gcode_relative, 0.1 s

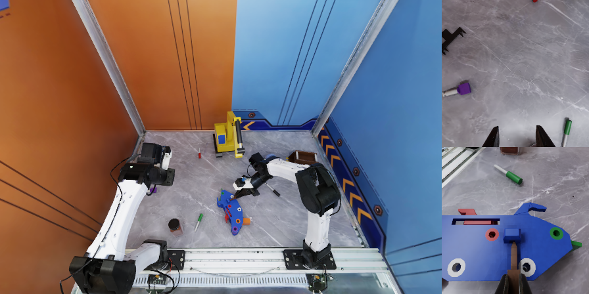R 255 -25 67, -34 73 -59, 91 42 1, 10. L 267 275 219, 47 -7 -88, -14 -99 0, 34. Camera -128 55 874, 65 0 -76, 0 -100 0

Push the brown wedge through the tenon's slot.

T1 G91 G1 X-1.4 Y3.7 Z0.0 A0.0 B0.0 C-0.3 S0.0
T2 G91 G1 X0.0 Y0.0 Z0.0 A0.0 B0.0 C0.0 S34.6
